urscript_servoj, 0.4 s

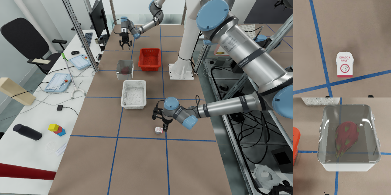R joints 55 -50 70 -45 141 -21, 634 -170 178, 1 49 -87, 100 -2 0, 70. L joints -58 -50 -110 -140 -128 -31, 227 748 151, 0 0 -100, -22 -98 0, 60. Camera 337 1120 1022, 3 -58 -81, -100 -3 -2
servoj([0.9521, -0.8695, 1.2132, -0.7790, 2.4538, -0.3618]) # right
rq_move(53) # right
servoj([-1.0140, -0.8805, -1.9205, -2.4471, -2.2304, -0.5394]) # left
rq_move(79) # left

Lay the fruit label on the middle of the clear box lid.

servoj([0.9509, -0.8695, 1.2132, -0.7802, 2.4537, -0.3620]) # right
rq_move(52) # right
servoj([-0.9759, -0.9085, -1.8770, -2.4865, -2.2100, -0.5806]) # left
rq_move(81) # left
